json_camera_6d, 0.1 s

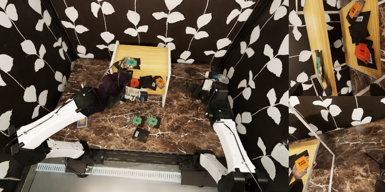R 267 -54 777, -18 -54 82, 93 19 33, 94. L -70 -63 667, 32 -43 84, -17 85 50, 86. Camera 890, 1 -52 -85
{"right": {"position": [0.267, -0.054, 0.777], "rotation": [0.332, -0.819, -0.468, 0.926, 0.190, 0.326], "gripper": 0.094}, "left": {"position": [-0.070, -0.063, 0.667], "rotation": [0.930, 0.304, -0.204, -0.169, 0.852, 0.496], "gripper": 0.086}}

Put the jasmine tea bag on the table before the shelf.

{"right": {"position": [0.267, -0.054, 0.776], "rotation": [0.332, -0.819, -0.468, 0.926, 0.189, 0.326], "gripper": 0.094}, "left": {"position": [-0.076, -0.095, 0.674], "rotation": [0.914, 0.354, -0.198, -0.218, 0.839, 0.498], "gripper": 0.087}}
